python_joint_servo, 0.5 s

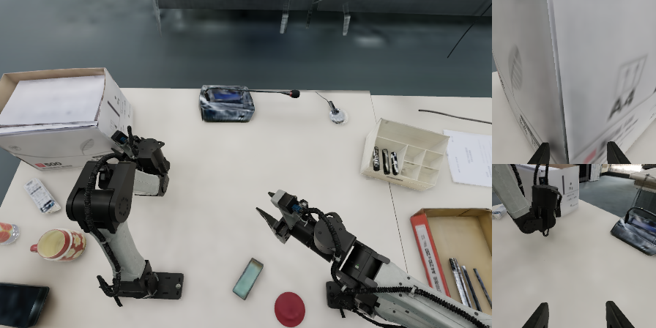R joints 55 59 29 15 2 0, 210 -17 220, 57 77 -27, 80 -60 0, 46. L joints 1 121 43 65 -61 -11, 415 463 95, 46 88 -11, 89 -46 0, 45. Camera 58 26 835, 38 2 -92, 5 -100 0
right.servo_j([0.963, 1.031, 0.505, 0.255, 0.028, 0.006])
right.gripper.move(0.046)
left.servo_j([0.011, 2.108, 0.750, 1.135, -1.072, -0.197])
left.gripper.move(0.045)

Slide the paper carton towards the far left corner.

left.servo_j([-0.034, 2.004, 0.626, 1.125, -1.078, -0.219])
left.gripper.move(0.034)
